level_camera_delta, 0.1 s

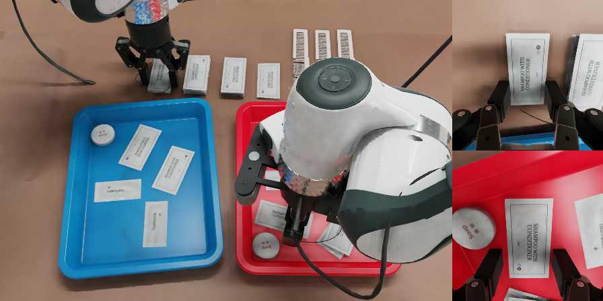R 109 690 269, 1 100 -1, 31 1 95, 55. L -145 688 582, 0 100 0, 100 0 -7, 45. Camera 702, -1 86 51, 100 1 0

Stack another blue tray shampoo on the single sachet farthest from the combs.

R501498501501500500482 L500499500500500500511
